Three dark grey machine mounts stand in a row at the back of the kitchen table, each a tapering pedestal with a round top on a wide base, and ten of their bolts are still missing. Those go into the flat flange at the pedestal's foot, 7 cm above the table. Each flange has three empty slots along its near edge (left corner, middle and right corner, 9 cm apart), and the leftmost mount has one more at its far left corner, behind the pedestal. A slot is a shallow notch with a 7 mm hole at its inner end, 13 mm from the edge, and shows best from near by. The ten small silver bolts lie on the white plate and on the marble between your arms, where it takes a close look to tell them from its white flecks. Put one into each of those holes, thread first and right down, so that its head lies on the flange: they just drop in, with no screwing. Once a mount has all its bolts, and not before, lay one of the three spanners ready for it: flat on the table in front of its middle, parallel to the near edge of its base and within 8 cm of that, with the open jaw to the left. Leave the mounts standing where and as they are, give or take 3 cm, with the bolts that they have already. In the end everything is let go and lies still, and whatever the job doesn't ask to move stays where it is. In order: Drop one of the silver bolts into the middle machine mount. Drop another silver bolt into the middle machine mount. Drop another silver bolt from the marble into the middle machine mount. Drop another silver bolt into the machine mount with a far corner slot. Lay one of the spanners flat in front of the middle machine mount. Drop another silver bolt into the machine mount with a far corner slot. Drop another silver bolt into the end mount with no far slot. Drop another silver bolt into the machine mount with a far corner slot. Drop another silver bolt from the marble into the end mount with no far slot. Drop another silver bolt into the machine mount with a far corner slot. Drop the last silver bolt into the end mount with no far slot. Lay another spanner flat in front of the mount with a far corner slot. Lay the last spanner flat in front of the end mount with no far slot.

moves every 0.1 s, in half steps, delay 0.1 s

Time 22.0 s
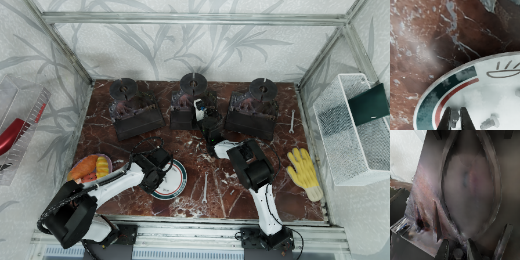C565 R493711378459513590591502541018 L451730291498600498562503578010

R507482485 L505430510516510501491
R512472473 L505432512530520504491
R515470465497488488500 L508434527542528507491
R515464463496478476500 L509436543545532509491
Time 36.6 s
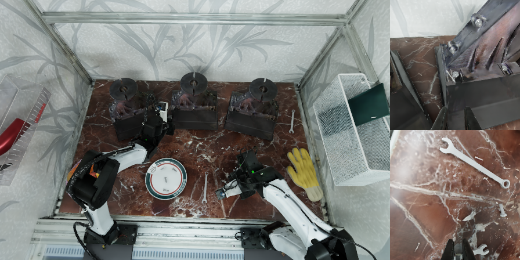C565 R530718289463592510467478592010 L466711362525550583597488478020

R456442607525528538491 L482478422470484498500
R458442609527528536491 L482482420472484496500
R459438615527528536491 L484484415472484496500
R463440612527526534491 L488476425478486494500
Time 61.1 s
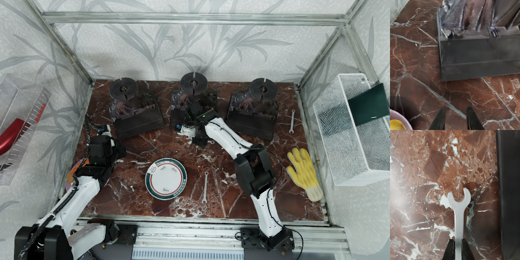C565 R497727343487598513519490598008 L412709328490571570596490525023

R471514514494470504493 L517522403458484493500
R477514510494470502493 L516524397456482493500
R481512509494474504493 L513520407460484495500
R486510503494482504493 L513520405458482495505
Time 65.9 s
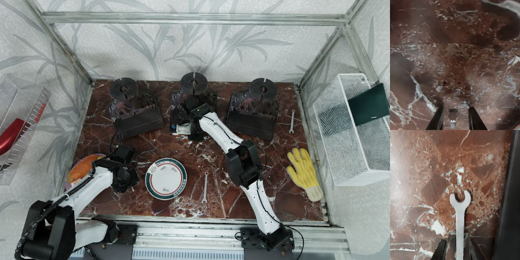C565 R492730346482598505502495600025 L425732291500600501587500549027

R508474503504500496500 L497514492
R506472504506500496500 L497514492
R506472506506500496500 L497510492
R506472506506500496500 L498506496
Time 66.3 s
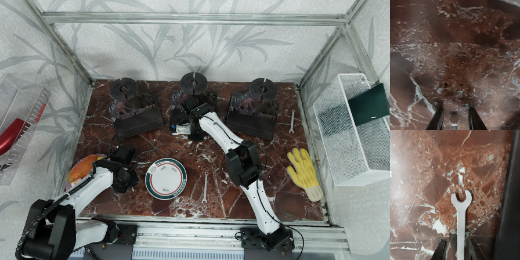C565 R492731346482598504502496600025 L424733290500600500587500549027

R505472508506500496500 L500504498
R506478506506500496500
R504484504506500498500
R502486502 L500504498
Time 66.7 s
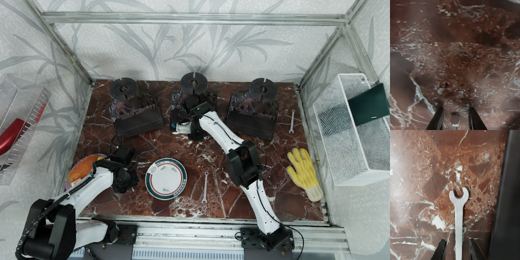C565 R493729346484599506502495600025 L424733290500600500587500549027

R500486502
R500486502 L500504498
R498488502 L500504498
R498494502 L500504498
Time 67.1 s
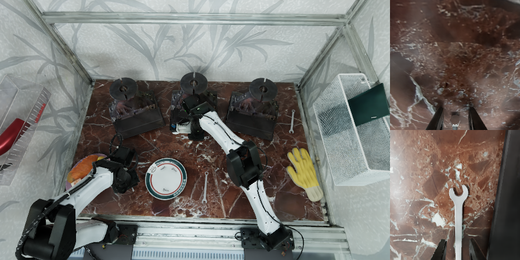C565 R493727346484599507502494600025 L424733290500600500587500549027

hold
R500504502
hold
hold
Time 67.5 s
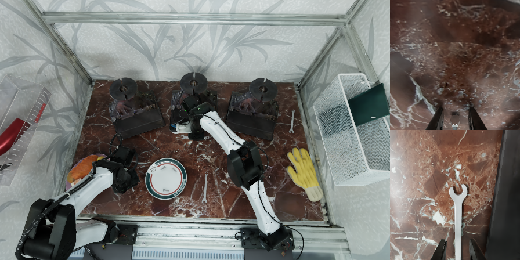C565 R493727346484598507502493600025 L424733290500600500587500549027

hold
L500502500500502500487
L500500500500502500487
L500500500498502500478
L500500498498500500485
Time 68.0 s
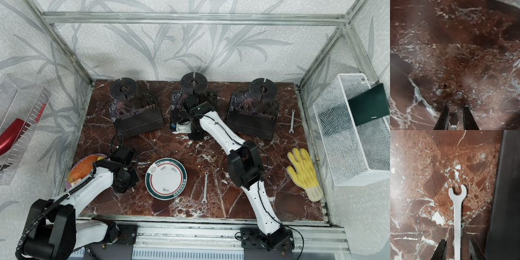C565 R493727346484598507502493600025 L424733291500600500588500548010

L500500498498500500491
L500500498498500500491
L500500496498500500491
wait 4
L500500498498500500514
L500500498498500500511
L500500498498500500509
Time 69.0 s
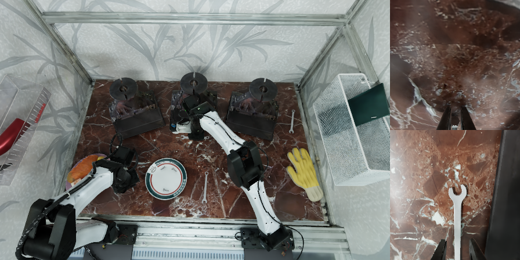C565 R493727346484598507502493600025 L424733291499600500587501548020

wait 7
L502498500
hold
L502496498
L504496494
L502500494500500500494
L502502496500500500494
L500502496500500500482
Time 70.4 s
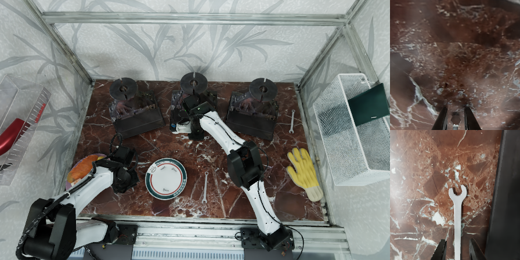C565 R493727346483598507502493600025 L424733290500600499588500548015

L500502496500500502485
L498502494500500502491
L498502494500500502491
L498502494500500502491
L498502494
L498502494
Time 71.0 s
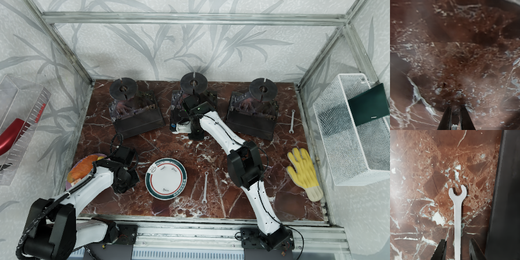C565 R493727346483598507502493600025 L425733291500600499588500548010

L498502494
L498502494
L498502494
L498502496
L498502494
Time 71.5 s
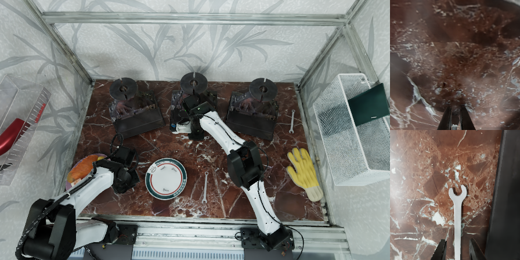C565 R493727346483598507502493600025 L425733291500600500588500548010

L498502496
L498502496
L498502496
L498502494
L498502496
L498502496
R490482475498504496500 L498482496
R482462452496506494500 L498462496
R467456429495508492500 L493444508508502495491
R462450413497510492500 L490428529521506486491
R468446417499510492500 L491426545529510482491
R474446420501514492500 L488432557532514480491
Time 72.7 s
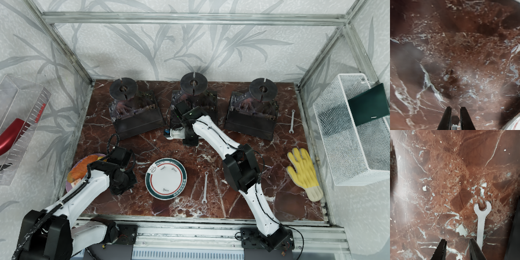C565 R485726335487599502502498600025 L423727290504600504588495548010

R475448428503516492500 L489438563533518482491
R478458424503516492500 L489442567533518482491
R474464420501514492500 L490438579539520483491
R472466418503514492500 L489434589546520481491
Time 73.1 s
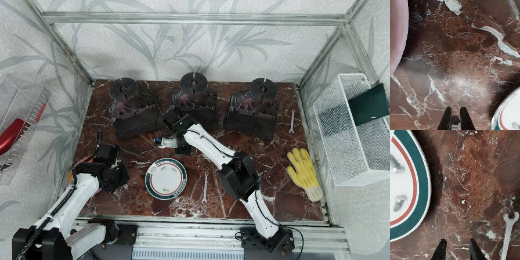C565 R479723323490599501506499600025 L420722295511599513589484543010

R476466426503514492500 L489434591547520484491
R476466426503514492500 L487430597551522484491
R476468426503514492500 L484426603553524484491
R483470435503514492500 L485430597551522488491
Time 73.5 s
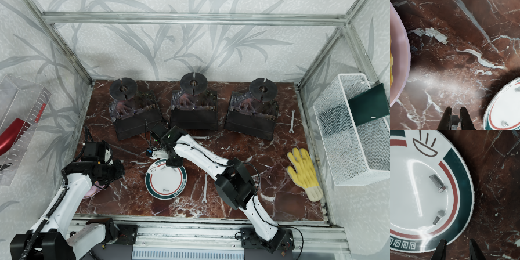C565 R472722311493600500509501600025 L417718303521594526589471535010

R481472432503514492500 L482430603555526488491
R479472428503514492500 L482432607557528486491
R488472447504512494500 L485438593549524490491
R486476447504512494500 L482436599555524488491
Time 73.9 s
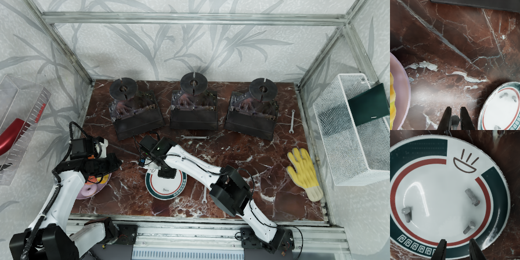C565 R466722300496600499511502599025 L414714312530587538588459524010

R484480449504512494500 L480432605559526488491
R486486451502514494500 L467436618565526485491
R484494451502512494500 L462436628571528487491
R487500463502510494500 L458438629575526490491
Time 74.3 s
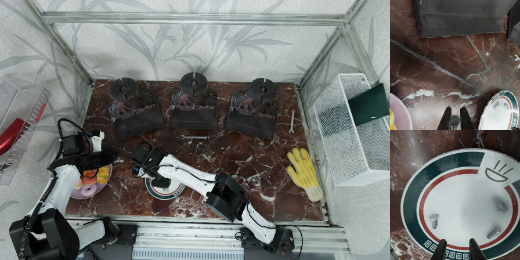C565 R462722292497600498515502599025 L410713322541577550585449510010

R492506473503510492500 L454438629579524494491
R499508484503510492500 L460436609570520499491
R503514486503508492500 L452434609570516505491
R505514486503506492500 L443434610569514509491
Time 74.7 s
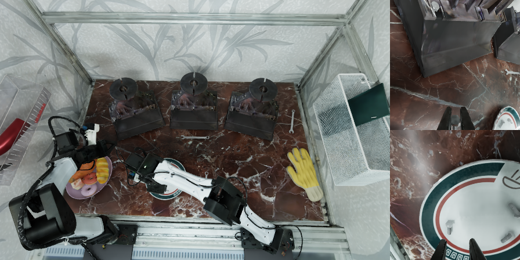C565 R459723288498600498518503598025 L406714334548562562582443493010

R503514486503506492500 L440438608566510509491
R505514488503504492500 L434438605565510513491
R507512492503504492500 L434432605567510515491
R508506497502502494500 L436428601565508517491
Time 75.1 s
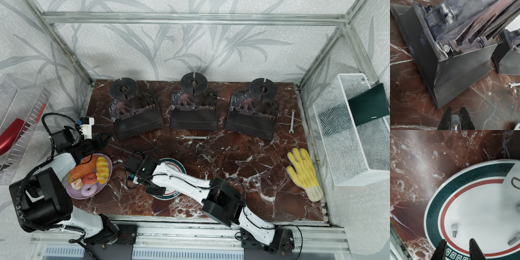C565 R459724287499600497519503598025 L398714346549550571582445482010

R508504499504502494500 L438426604565510519491
R508502499504502494500 L440424604563512521491
R508502501504502494500 L442424600561514521491
R508502499502502494500 L452424599559518521491
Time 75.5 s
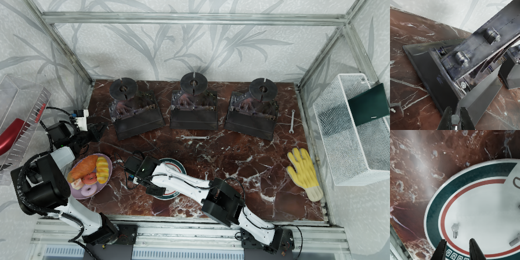C565 R459724287499600498520502598025 L391711359549537579583454470010

R508502499 L462426599557524520491
R506502500 L472430584549524520491
R504502500 L488438577545530519491
L505444567539534517491
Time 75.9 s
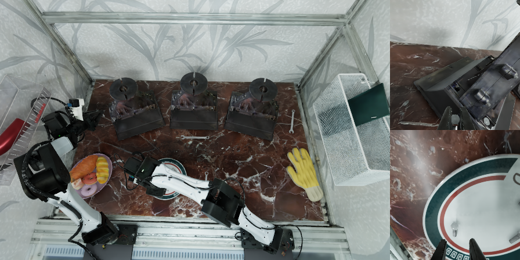C565 R460724287502600499520501598025 L386707372554527580582464456010

L506454555533530515491
L517468541525532510491
L520476532521532508491
L516476527519528507491
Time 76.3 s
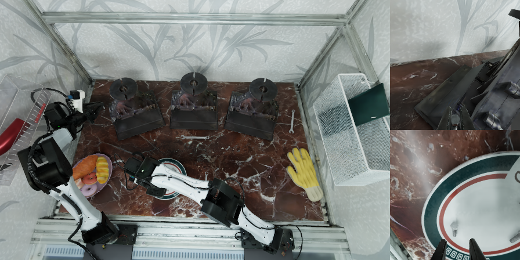C565 R460724287502600499520501598025 L388705379563522574577471443010

L516480521517528507491
L517480515516528505491
L515482515518528505491
L511484511516522503491
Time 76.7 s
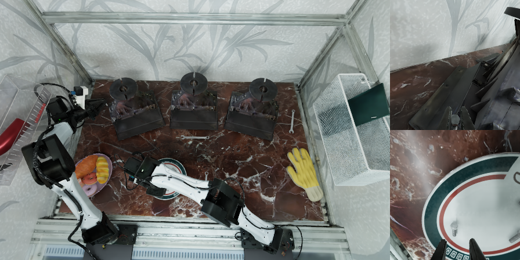C565 R460724287502600499520501598025 L391705382571521568571473435010

L512488505516524501491
L512488505516526499491
L512488507516526499491
L508484503516520501491
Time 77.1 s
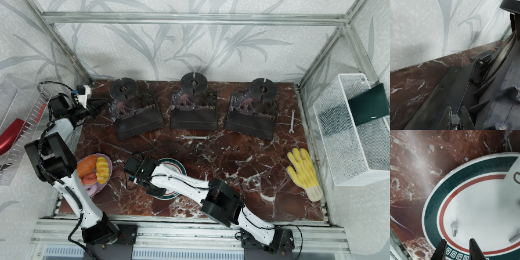C565 R460724287502600499520501598025 L392707383577520561564473428010

L506482498514516501491
L502478500514512501491
L498476504516508501491
L496476506516508501491
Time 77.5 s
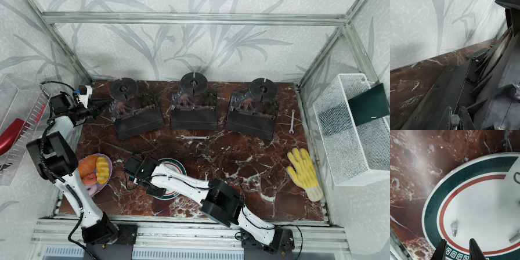C565 R460724287502600499520501598025 L394707382579520558561472426010

L496478506516506501491
L496480506516506501491
L496486504512504501491
L496490504508502503491
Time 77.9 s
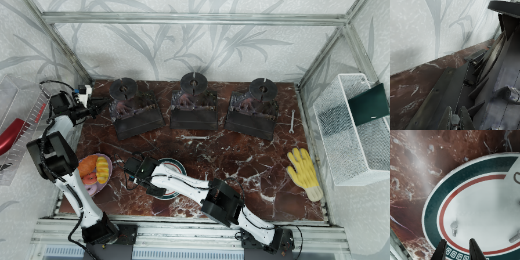C565 R460724287502600499520501598025 L394705383581517557559476423010

L496494504
hold
hold
hold
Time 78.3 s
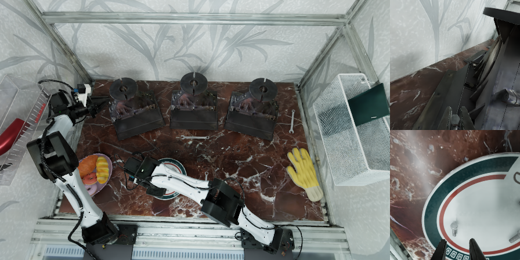C565 R460724287502600499520501598025 L394704383581516556559479422010

hold
hold
hold
R498514496 L504512496
R497524492 L506520494
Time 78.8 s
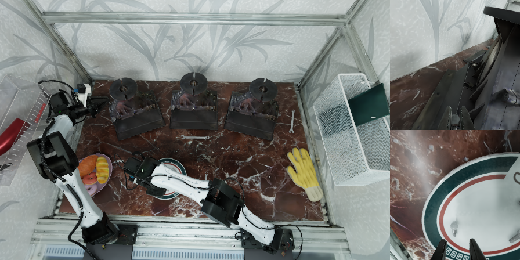C565 R460724287502600499520501598025 L394704383581516556559478422010

R497526492 L506520494
R499530492 L507526492
R500530494 L506524494
R502530498 L506528494
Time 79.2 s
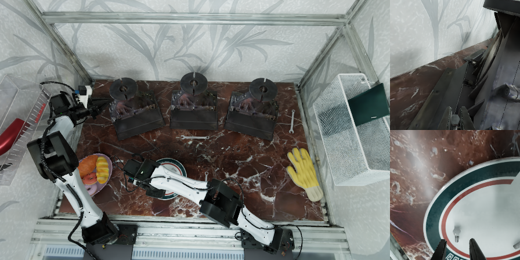C565 R459727286501600499520501598025 L394706382581516556559478422010

R504528498 L504524494
R504528498 L502518496
R504528498 L502516498
R504530498 L502514498
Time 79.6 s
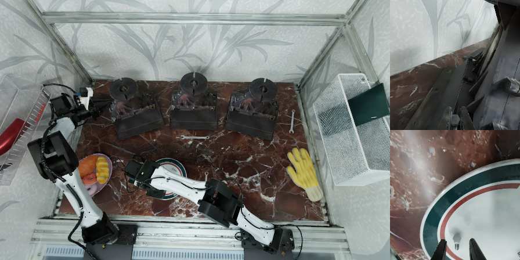C565 R459729286501600499520501598025 L395708382581516556559479422010

R504524498 L502514498
R504520498 L502514498
R504514498 L502512498
R504512496 L500508500
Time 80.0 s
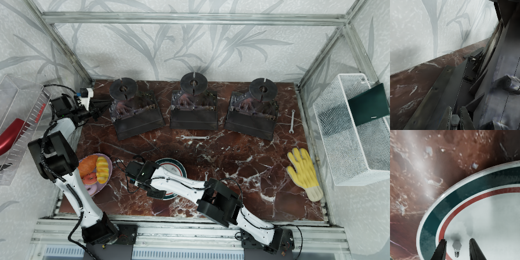C565 R459731286501600499520501598025 L395708382581516556559479422010

R506512496 L500508500
R506512496 L500508500
R506508496 L500508500
R506508496 L500508500
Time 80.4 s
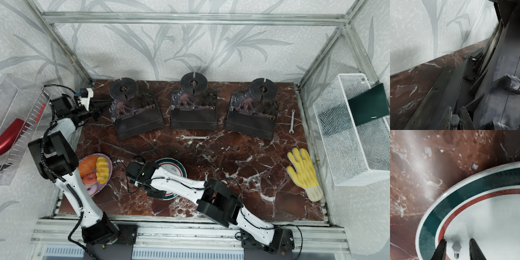C565 R459731286501600499520501598025 L395708382581516557559479422010

R506508496 L500506500
R506508496 L500506500
R506508496 L500506500
R506508496 L500506500
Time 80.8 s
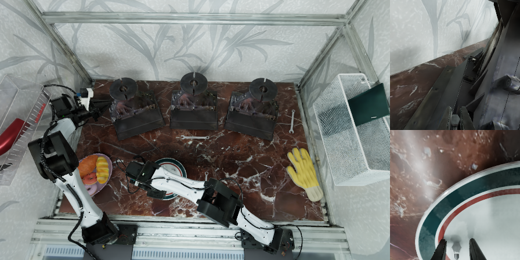C565 R459731286501600499520501598025 L395709382581516557559479422010

R506506496 L500506500
R506506496 L500506500
R506506496 L500506500
R506508496 L500506498
R502506498500500498488 L504504502
R500504500500500498488 L508504505
R498504500500500498479 L512504505
R498502502500500500486 L514504505
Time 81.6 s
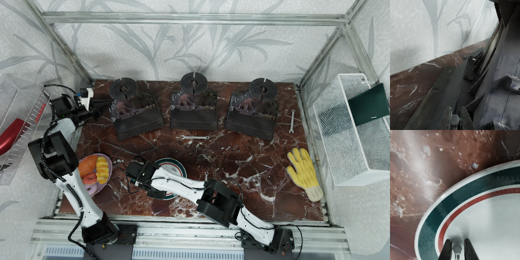C565 R459732286501600499521501598010 L395709382580517557560478423010

R498500502500498500491 L512500503
R498502500500498500491 L512500501
R498502500500498500491 L512500497
R498500500 L511500491
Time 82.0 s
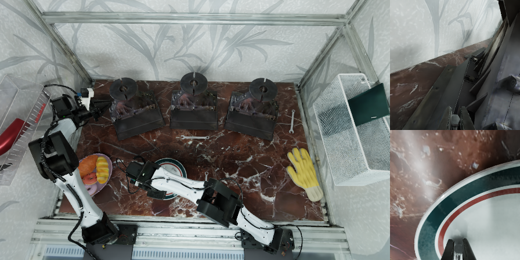C565 R459732286501600499521501598010 L395709382580516557560478423010

R498500500 L509500489
R498500500 L507500485
R498500502 L507500486
L507502486
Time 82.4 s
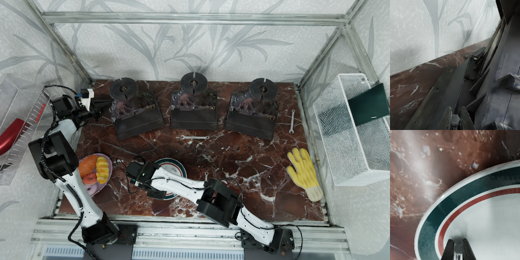C565 R459732286501600499521501598010 L395709382580516558560481423010

L505504490
L505506490496502496491
L505506490494502496491
L505506490494502496491
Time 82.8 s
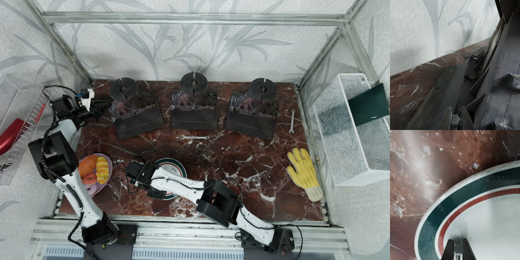C565 R459732286501600499520501598010 L395709382580516558560482422010

L505506492494502496491
L505506492494502496491
L505506492494502496491
L505506492494502496491
L505506492494502496491
L505506492494502498491
L505506492494502498491
L505506492494502496491
L505506492494502496491
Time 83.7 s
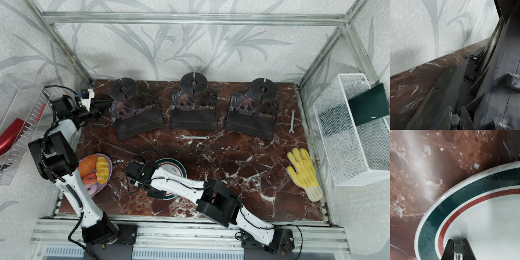C565 R459732286501600499520501598010 L395709381580516558560482422010

L504506494494502496491
L504506494494502496491
R500484500 L505502492494502496491
R500470500 L505500492494502496491
R500462500 L507498492494502496491
R504456496 L507500490
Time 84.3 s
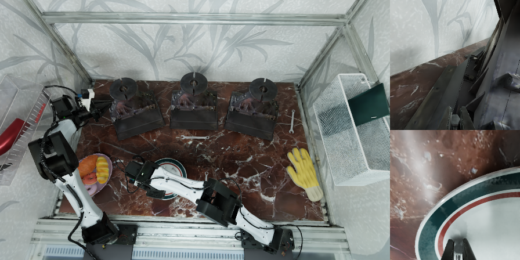C565 R458731286500600500520500598010 L395709381580516558560481422010

R508456495 L507500490
R510458495 L507500490
R513460493 L507500492
R513462493 L507500492
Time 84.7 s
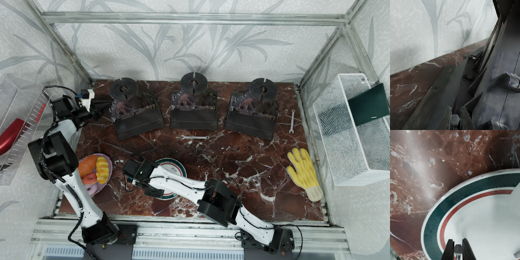C565 R457727287500600500520500598010 L396709381580516558560480422010

R513464493 L505500492
R510466495 L504502494
R508470495 L502486500
R508474495 L502488502
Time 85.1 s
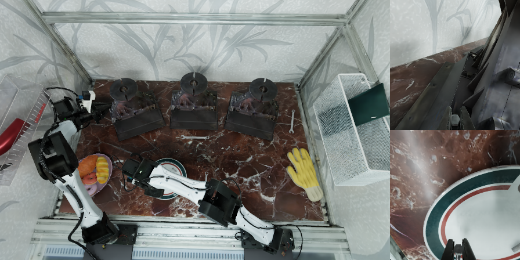C565 R458726286501600499520501598010 L396711380580517557560477423010

R506474496 L502490504
R506474496 L502490504
R506474496 L502490504
R506476496 L502490504506502500491
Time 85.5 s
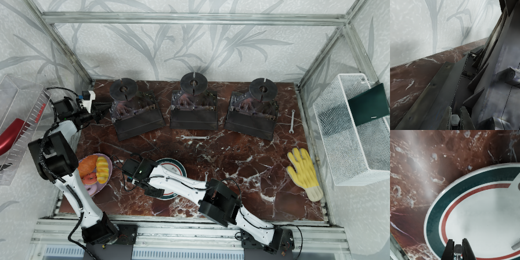C565 R458726286502600499520501598010 L396711380580517557560477424010

R504478498 L502490504506502500491
R500478500 L500490504506502500491
R498480500 L502492502
R496480502 L502492502
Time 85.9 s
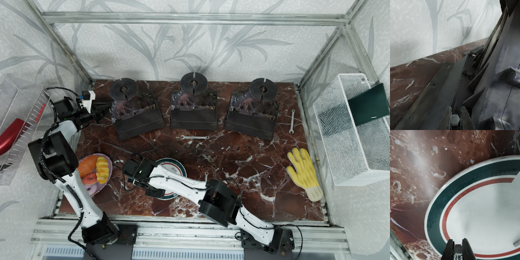C565 R459725286503600498520501598010 L396711380580518557560476424010

R496484502 L502492502
R498492500 L502492502
L502492502
R500504500 L502492502
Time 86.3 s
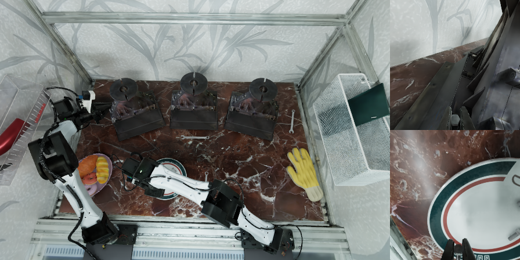C565 R459722286501600499520501598010 L396711380580518558560476424010

R500506500 L502492502506502500491
R500506500 L502492502
R500504500 L502492502
R500506500 L500492502
